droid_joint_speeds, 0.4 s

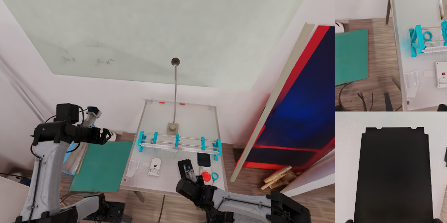R joints 69 72 26 -21 33 43, 168 -119 53, 62 12 -78, 30 -95 9, 77. L joints 13 71 88 -80 16 16, 263 322 303, 49 -16 -85, -15 -98 10, 95. Camera -64 -4 883, 65 3 -76, 7 -100 2

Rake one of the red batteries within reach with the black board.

[-0.26, -0.51, -0.18, 0.22, -0.53, -0.85, 0.32, -0.11, -0.21, -0.37, 0.28, 0.52, 0.25, 0.00]
